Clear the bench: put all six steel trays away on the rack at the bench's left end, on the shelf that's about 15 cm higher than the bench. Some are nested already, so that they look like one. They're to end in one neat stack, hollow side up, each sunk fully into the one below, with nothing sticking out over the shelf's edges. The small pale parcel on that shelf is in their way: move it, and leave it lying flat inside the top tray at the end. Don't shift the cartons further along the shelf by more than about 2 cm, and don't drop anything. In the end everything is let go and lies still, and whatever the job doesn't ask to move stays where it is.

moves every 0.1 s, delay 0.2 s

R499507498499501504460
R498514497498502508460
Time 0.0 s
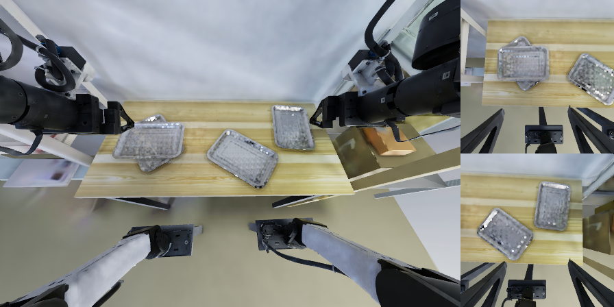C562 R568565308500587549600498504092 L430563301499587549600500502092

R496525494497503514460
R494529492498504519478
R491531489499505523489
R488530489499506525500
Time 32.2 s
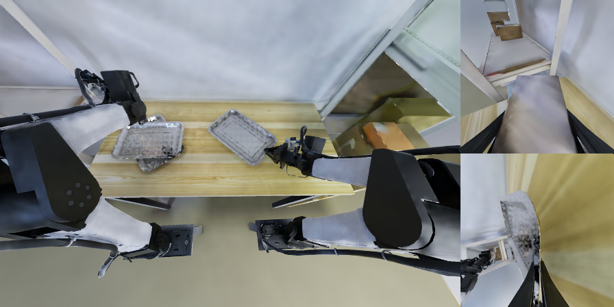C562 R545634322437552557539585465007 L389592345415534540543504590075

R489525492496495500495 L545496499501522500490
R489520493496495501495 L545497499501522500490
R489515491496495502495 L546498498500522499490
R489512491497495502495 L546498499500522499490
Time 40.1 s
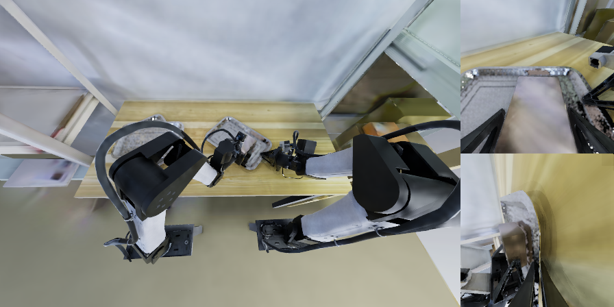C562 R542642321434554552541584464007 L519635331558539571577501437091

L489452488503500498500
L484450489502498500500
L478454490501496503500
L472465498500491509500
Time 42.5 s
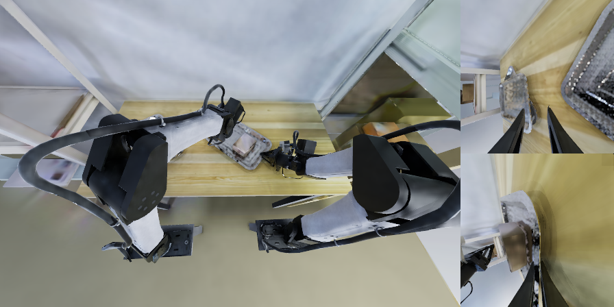C562 R542642321434554552541584465007 L471617342443564552569572488031

L474503510504489511500
L477505507503492509500
L477509506502492508500
L479508504501494507500
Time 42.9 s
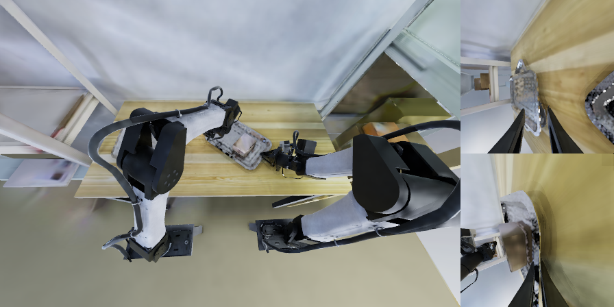C562 R542642321434554552541584465007 L463619346429555543559581495031

L482507503501495506500
L485506502501496505500
L485508501500496504500
L484509501500496504500
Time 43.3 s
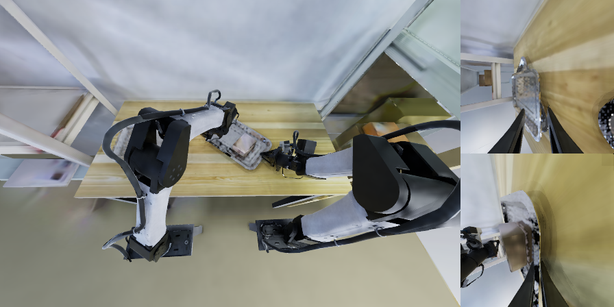C562 R542642321434554552541584465007 L460622347424551540555583497031

L484509501500497504500
L485510500500497504500
L485511498499497505500
L486511496498497505500
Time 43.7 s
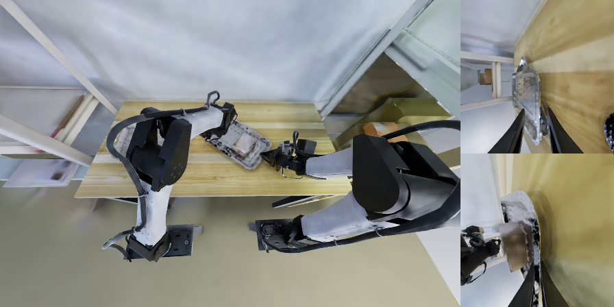C562 R542642321434554552541584465007 L458623348423550540555584500031

L487510496498498504500
L487508496498498503500
L487507496498498504500
L488506496497498504500
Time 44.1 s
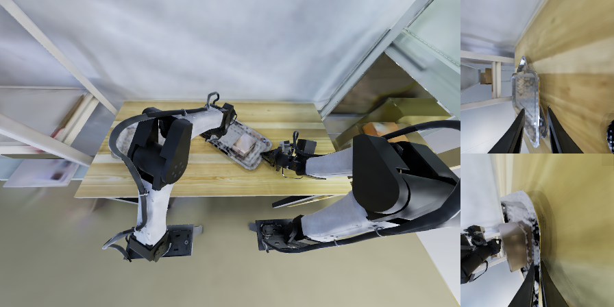C562 R542642321434554552541584465007 L458624348423549540554584500031

L490505497498498503500
L494505497
L497504497
L499502498
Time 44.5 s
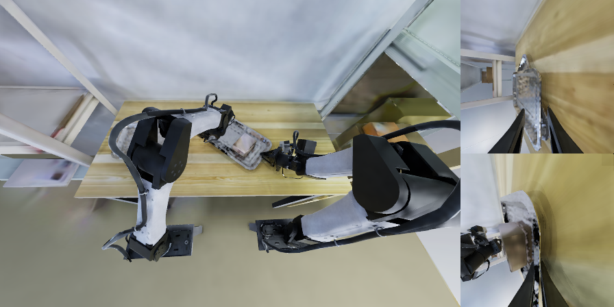C562 R542642321434554552541584465007 L455625348421548538552585501031

hold
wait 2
L495507499
L489513498
L484517497
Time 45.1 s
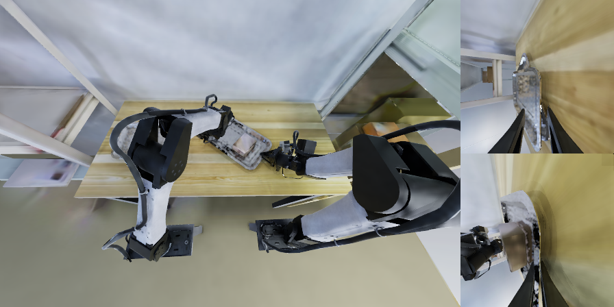C562 R542642321434554552541584465007 L454626347420547537551586500031

L483515497
L484510498
L486506499
L486499501
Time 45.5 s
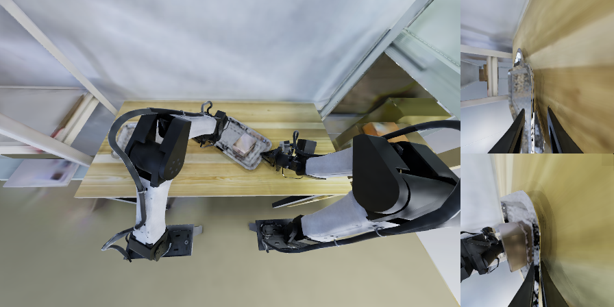C562 R542642321434554552541584465007 L449634346420547536551586502031

L485497500
L481497499498501497500
L479497498497501496500
L479497498497501496500
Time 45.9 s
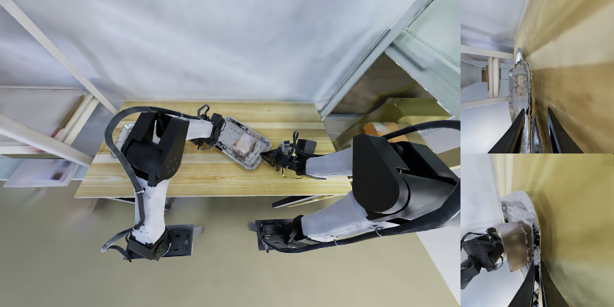C562 R542642321434554552541584465007 L445635346419544538548588502031

L480497498497501496500
L491491502499502496500
L501486505500503496500
L505486506502503496500
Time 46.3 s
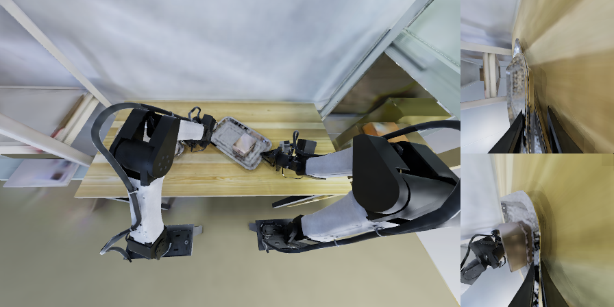C562 R542642321434554552541584465007 L437638344418545535548588500030

L504486506502502496500
L504486506503502496470
L504486506503502496470
L503489504500502497488
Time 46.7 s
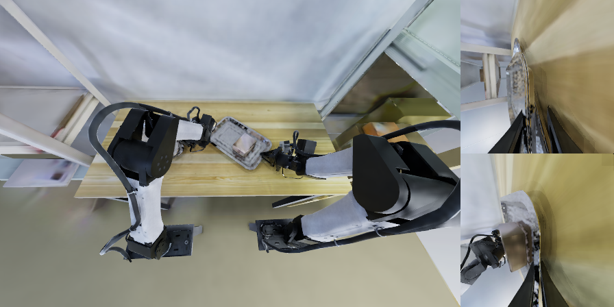C562 R542642321434554552541584465007 L437638344418546535549587499022

L500491501499501501490
L500492501500501502490
L500492502500501502490
L500493501
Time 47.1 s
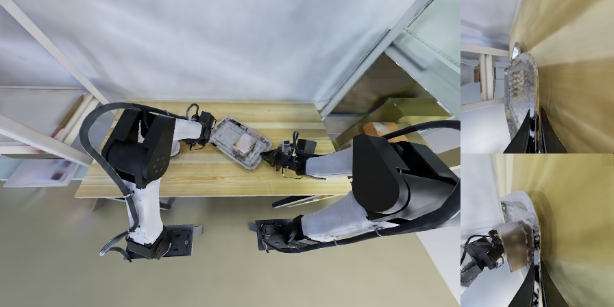C562 R542642321434554552541584465007 L438637345421550536553585500011

L500493501
L499493501
L499493501
L500484501502500503490
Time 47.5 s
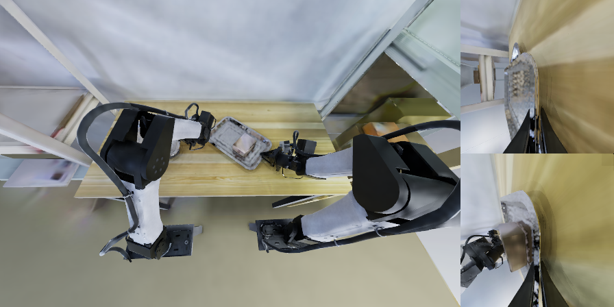C562 R542642321434554552541584465007 L438636345422550537554584499011

L500474501502500503490
L500460502503499504490
L500447505505499505490
L500434510509498507490
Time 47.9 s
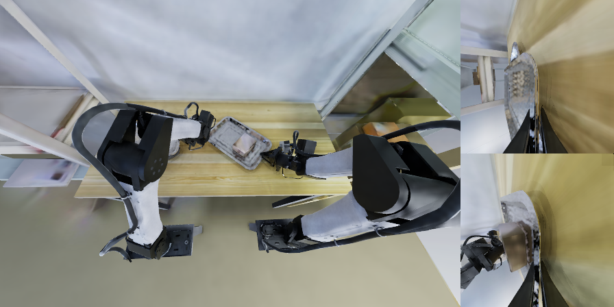C562 R542642321434554552541584465007 L438635344423553535555584494011

L500426515512498507490
L500429515513498507490
L500436512512498508490
L499453510511498508490
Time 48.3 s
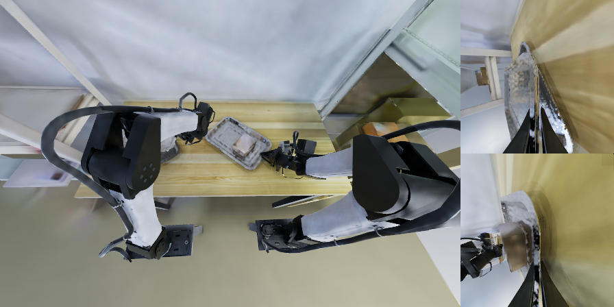C562 R542642321434554552541584465007 L438624343423555533555583490011

L499464509510498508490
L499471508509498507490
L499473508509498507490
L499473509510498507490
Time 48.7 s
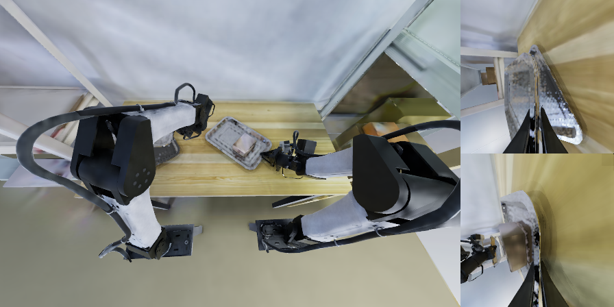C562 R542642321434554552541584465007 L438617344423553534554584492011

L499473509510497507490
L498475507509497507490
L497480504507497506490
L496488501504498505490
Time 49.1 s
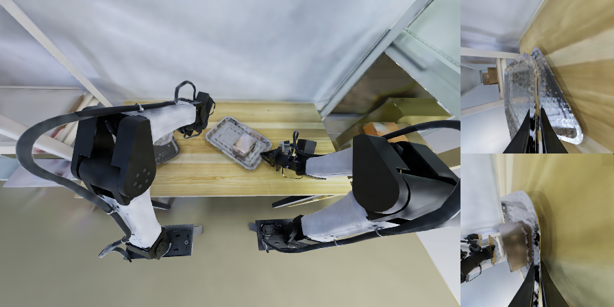C562 R542642321434554552541584465007 L439614345422552536553584494011

L496493500502498504490
L497496499
L499498500
hold
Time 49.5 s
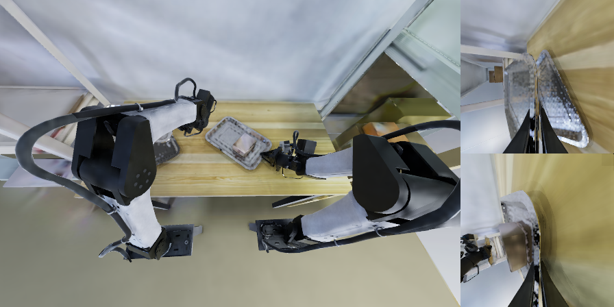C562 R542642321434554552541584465007 L438610346419546536549587499011

hold
L500502500
L500502500
L500502500
L500502500
L500502500
L500502500
L500502500
R498490499501500501495 L495493506499501499490
R495480499502500501495 L490485513499502499490
R492469499503500502495 L484472522499504500490
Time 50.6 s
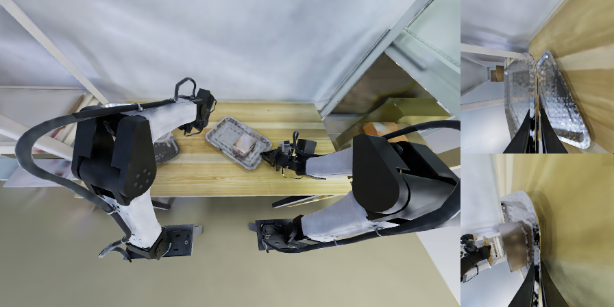C562 R542642321434554552541584465007 L438609346419545537548587500011

R490461500505500503495 L476464527499503500490
R485464499504501503495 L467463524498503500490
R479468498502502504495 L464467521498503500490
R472479496500503503495 L462478514497504500490
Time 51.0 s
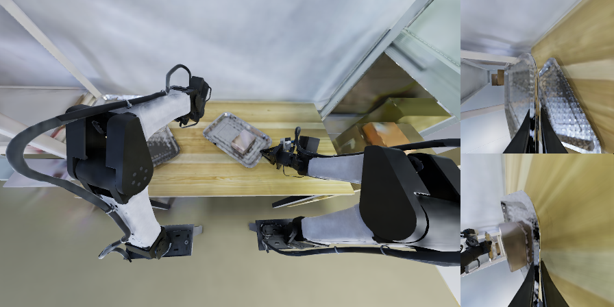C562 R540634321433552553540586468007 L434602353420546539549587500011

R469488495498506501495 L462484510498505499490
R469497496497508500495 L462487505498505498490
R471500498496511499495 L462491500497505498490
R473501501496513499495 L461498497496505498490
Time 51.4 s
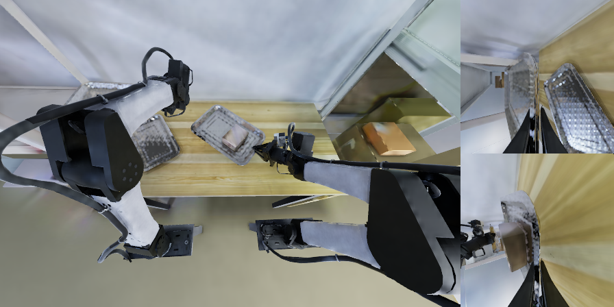C562 R528626320429547553538588473007 L422594359420544540549587500011

R475500503497514498495 L462503497496505498490
R476498505499514498495 L463505498496506497490
R477498506500515497495 L465504499497506497490
R477498507500515497495 L465501501499506496490
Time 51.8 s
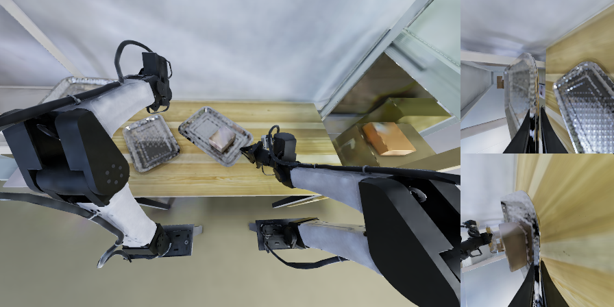C562 R514626318430548553538588470007 L408592358419544539548588499011

R477498509500515498495 L465499501500507496490
R476496513501516498495 L465498502501507496490
R475493517503516498495 L466498502501507496490
R473488520505516499495 L467498503501508496490
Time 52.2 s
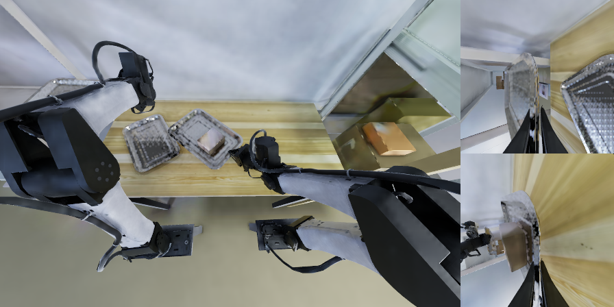C562 R502627315433551554538586466007 L395592358419545538548588498011

R472486521506516500495 L467497506502508496490
R471486521506516500495 L466497508503509496490
R471486520505516500495 L466496510504509496490
R471486519506516500495 L465496513505509496490
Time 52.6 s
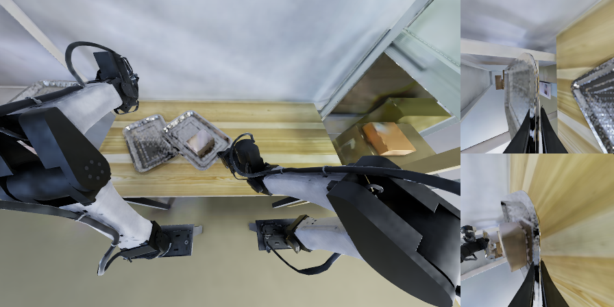C562 R490628314436553555539585464007 L382592356420547537549587495011

R472486519506517500495 L465496516505509497490
R472488518505516500495 L464499519506509497490
R472489518505516500495 L464504520504510497490
R472488518506516500495 L464508520504510496490
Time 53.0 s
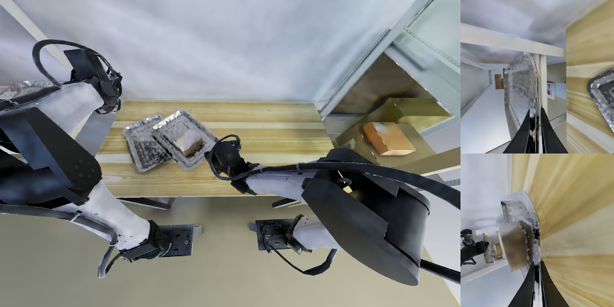C562 R476627313438553558538585463007 L369590353419547537549587496011

R471487517506516500495 L464508520504510496490
R470487516506516501495 L463505519505510497490
R470487516507516501495 L462502518505509497490
R470487516507516501495 L461501516505509498490
